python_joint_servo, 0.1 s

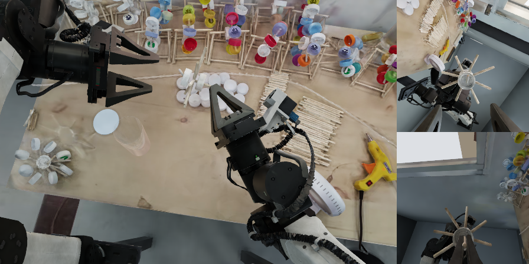R joints 37 78 25 64 2 93, 322 4 261, 81 56 18, 11 15 -98, 4. L joints 8 95 90 -81 71 -28, 324 118 290, 16 -93 -33, 45 -23 87, 57. Camera 105 4 700, 31 4 -95, 14 -99 0
right.servo_j([0.642, 1.364, 0.428, 1.112, 0.031, 1.630])
right.gripper.move(0.004)
left.servo_j([0.145, 1.665, 1.567, -1.406, 1.235, -0.481])
left.gripper.move(0.057)

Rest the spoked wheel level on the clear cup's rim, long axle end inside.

right.gripper.move(0.000)
left.servo_j([0.099, 1.644, 1.521, -1.158, 1.221, -0.670])
left.gripper.move(0.056)
